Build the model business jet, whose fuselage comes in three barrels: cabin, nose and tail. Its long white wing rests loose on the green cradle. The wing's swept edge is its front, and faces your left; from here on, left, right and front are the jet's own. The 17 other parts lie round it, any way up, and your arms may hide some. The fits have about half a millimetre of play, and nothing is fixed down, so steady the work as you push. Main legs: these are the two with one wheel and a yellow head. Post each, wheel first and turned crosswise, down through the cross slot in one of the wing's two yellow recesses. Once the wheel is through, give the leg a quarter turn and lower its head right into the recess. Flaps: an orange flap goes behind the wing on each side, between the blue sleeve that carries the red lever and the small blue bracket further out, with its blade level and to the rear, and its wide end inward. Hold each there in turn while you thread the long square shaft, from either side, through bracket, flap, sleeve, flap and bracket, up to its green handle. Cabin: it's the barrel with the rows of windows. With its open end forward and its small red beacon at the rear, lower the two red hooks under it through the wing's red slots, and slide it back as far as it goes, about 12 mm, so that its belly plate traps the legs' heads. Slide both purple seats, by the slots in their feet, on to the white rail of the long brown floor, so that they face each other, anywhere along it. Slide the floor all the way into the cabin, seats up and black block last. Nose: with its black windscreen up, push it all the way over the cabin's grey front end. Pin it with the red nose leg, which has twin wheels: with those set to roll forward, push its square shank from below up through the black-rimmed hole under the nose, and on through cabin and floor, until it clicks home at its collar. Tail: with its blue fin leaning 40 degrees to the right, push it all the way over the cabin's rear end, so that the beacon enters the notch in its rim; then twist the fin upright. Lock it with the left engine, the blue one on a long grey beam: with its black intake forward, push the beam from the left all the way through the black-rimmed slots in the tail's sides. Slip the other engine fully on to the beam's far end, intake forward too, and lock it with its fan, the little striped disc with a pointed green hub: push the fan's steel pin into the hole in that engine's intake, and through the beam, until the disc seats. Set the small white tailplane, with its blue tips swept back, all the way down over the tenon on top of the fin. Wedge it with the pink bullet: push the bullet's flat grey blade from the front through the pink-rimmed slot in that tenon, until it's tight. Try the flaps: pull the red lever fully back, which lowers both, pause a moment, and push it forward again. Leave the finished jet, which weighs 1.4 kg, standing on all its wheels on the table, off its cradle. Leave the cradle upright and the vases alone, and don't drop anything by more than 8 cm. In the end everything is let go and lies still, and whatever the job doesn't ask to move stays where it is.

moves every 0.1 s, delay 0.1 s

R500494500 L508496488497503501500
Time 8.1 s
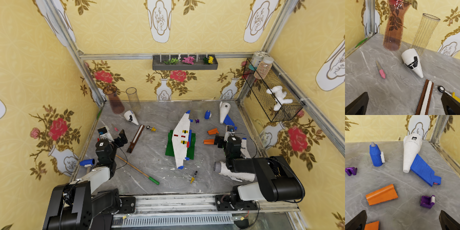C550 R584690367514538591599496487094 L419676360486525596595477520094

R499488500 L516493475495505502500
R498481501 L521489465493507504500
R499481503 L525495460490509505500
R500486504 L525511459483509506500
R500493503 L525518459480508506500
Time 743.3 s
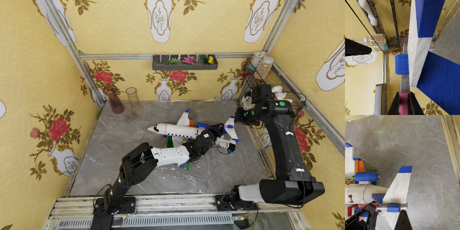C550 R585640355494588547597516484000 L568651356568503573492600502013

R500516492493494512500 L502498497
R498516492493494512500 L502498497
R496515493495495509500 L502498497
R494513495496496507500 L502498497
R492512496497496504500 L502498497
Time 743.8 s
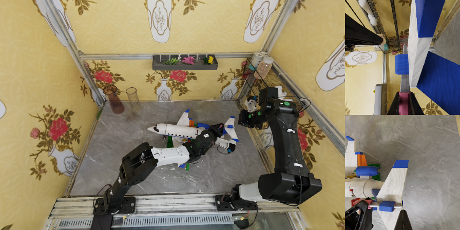C550 R586645353483589541596525485000 L568651356568503573492600502013

R492510497498497503500 L502498497
R494507499500497502500 L502498497
R495506499 L502498497
R494505500 L502498497
R493504499 L502498497
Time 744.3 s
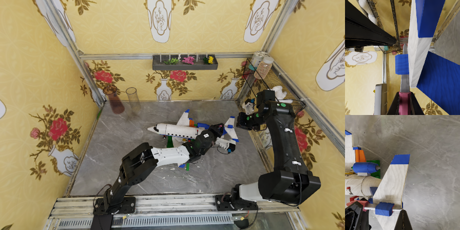C550 R585649353481590538595526485000 L568651356568503573492600502013

R493503499 L502498497
R493500498 L502498497
R494498498 L502498497
R495497498 L502498497
R495497498 L502498497
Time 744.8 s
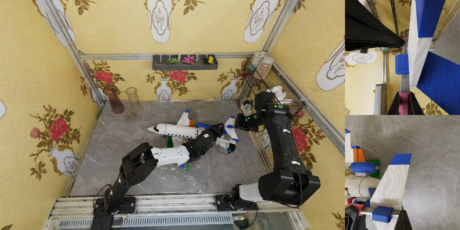C550 R585651354481590539596526486000 L568651356568503573492600502013

R496497497 L502498497
R496497497 L502498497
R497498498 L502498497
R498500499 L502498497
L502498497
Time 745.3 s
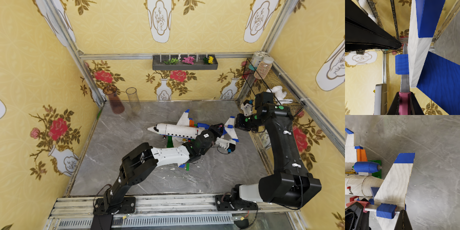C550 R584650353480589540595527488000 L568651356568503573492600502013

L502498497
L502498497
L502498497
L502498497
R499500500 L502498497
R497500501 L502498497
R496500501 L502498497
R496500501 L502498497
R497500501 L503498497
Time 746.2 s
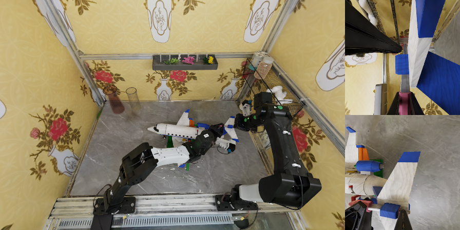C550 R582650353478589540595528489000 L568651356568503573492600502013

R498499501 L503498497500503499490
R499499501499501500500 L503498496500503499490
R498498502 L504498496500503498490
R497497502 L504498496500503498490
R496497502 L504497495500504498490
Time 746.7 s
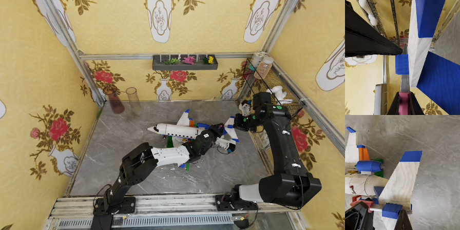C550 R582650353479589539595528487000 L568651356568503573492600502013

R495496502500499500500 L504497495499504498490
R494495502 L505497494499504498490
R493495502 L505497494499505498490
R493494502500498502500 L505497494499505498490
R492494502500497502500 L505497494499505498490
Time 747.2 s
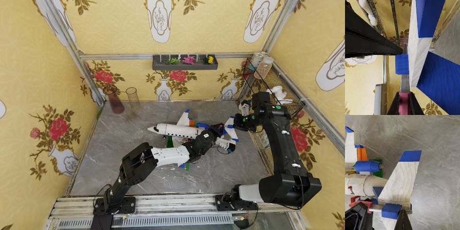C550 R582650353481590539596526487000 L568651356568503573493600502013

R491493502500497503500 L505497494499505498490
R490493502500497503500 L505497494499505498490
R489493502501497503500 L505497494499505498490
R489493502501497503500 L505497493499505498490
R489493502501497503500 L505497493499505498490
